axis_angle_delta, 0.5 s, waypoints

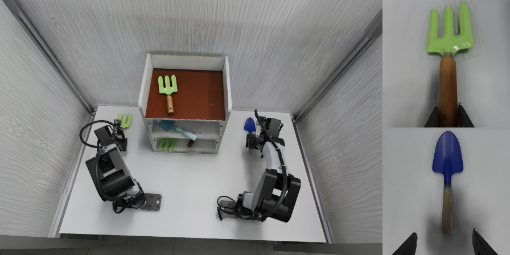R 310 -285 85, 48 0 -87, -1 -100 -1, 64. L 277 384 32, 61 17 -77, 8 -98 -16, 22. Camera -155 0 976, 50 3 -87, 9 -100 2

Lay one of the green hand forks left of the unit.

right position: 0.0 0.0 0.0; gripper: 6.4
left position: -0.6 -0.7 -1.5; rotation: -0.59 -0.02 -0.81 2.3; gripper: 6.2
